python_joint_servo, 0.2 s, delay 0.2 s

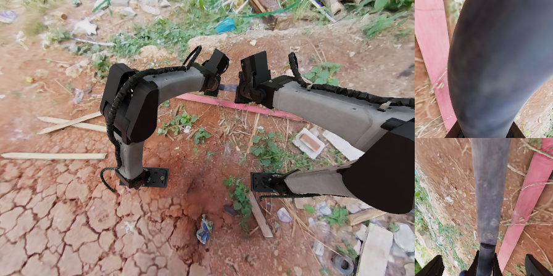R joints 27 101 64 -16 13 113, 415 -122 220, 63 8 -77, -77 2 -63, 78. L joints -36 131 96 -23 -9 -114, 466 -10 154, 52 -18 -83, 83 -10 54, 33. Camera 65 11 683, 23 1 -97, 4 -100 0
right.servo_j([0.479, 1.757, 1.122, -0.274, 0.223, 1.967])
right.gripper.move(0.078)
left.servo_j([-0.626, 2.280, 1.680, -0.408, -0.161, -1.995])
left.gripper.move(0.033)

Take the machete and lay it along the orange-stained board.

right.servo_j([0.464, 1.793, 1.124, -0.231, 0.201, 1.966])
right.gripper.move(0.079)
left.servo_j([-0.628, 2.275, 1.685, -0.407, -0.165, -1.999])
left.gripper.move(0.000)
